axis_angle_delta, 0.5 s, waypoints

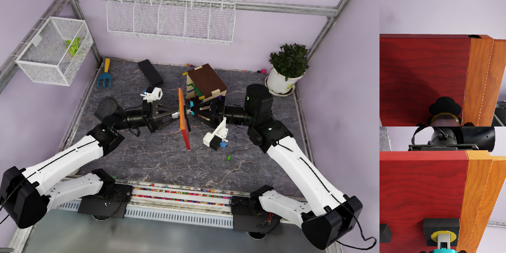R 200 -27 359, 9 99 -14, 0 14 99, 21. L 192 39 350, 18 -97 14, -1 13 99, 28. Camera -160 -30 888, 50 3 -87, 10 -100 2

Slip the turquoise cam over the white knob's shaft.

right position: 0.0 0.3 -0.1; rotation: -0.17 -0.63 -0.76 0.8; gripper: 0.0
left position: 0.0 0.0 0.0; gripper: 0.0
